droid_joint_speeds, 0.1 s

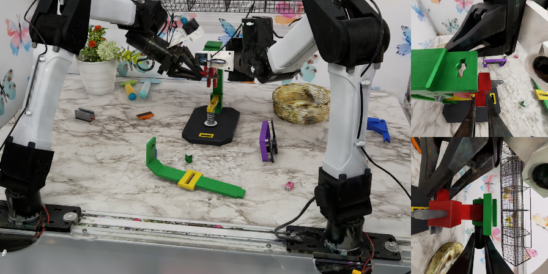R joints 30 98 54 30 4 -82, 440 -52 207, 87 44 -23, 26 -1 97, 15. L joints -18 123 104 -46 58 64, 414 22 168, -5 -87 -49, -100 8 -4, 16. Camera -722 -154 617, 87 12 -48, 14 -99 0

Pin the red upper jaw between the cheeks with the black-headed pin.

[0.05, 0.05, 0.06, 0.00, 0.05, 0.01, 1.00, 0.00, 0.00, 0.00, 0.00, 0.00, 0.00, 1.00]
